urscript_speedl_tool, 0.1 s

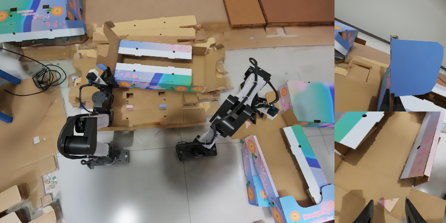R 446 820 287, 45 67 -59, -80 2 -59, 43. L -266 785 518, -1 -16 99, 91 -41 -6, 3. Camera 1017, 3 93 36, 100 -3 0

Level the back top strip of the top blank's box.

speedl(in_tool([-0.053, -0.005, 0.067, -0.29, 0.01, -0.19]), a=5) # right
rq_move(138) # right
speedl(in_tool([0.000, 0.000, 0.000, 0.00, 0.00, 0.00]), a=5) # left
rq_move(255) # left
